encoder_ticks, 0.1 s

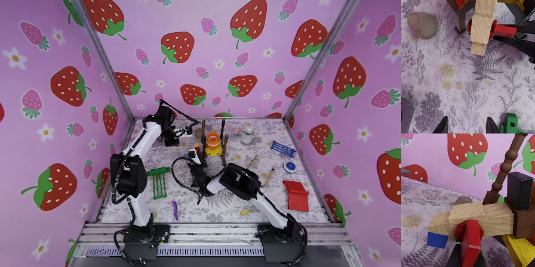R joints 59 141 72 68 58 -16, 397 76 83, 100 0 0, 0 -96 30, 12. L joints -11 106 98 -62 12 68, 411 187 173, 27 -28 -92, -96 -18 -22, 38. Camera -124 55 882, 64 0 -77, 0 -100 -1
2718,3647,2866,2816,2713,1863,12,1925,3259,3158,1346,2187,2823,38

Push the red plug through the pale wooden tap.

2730,3624,2873,2820,2719,1739,12,1925,3259,3158,1346,2187,2823,38
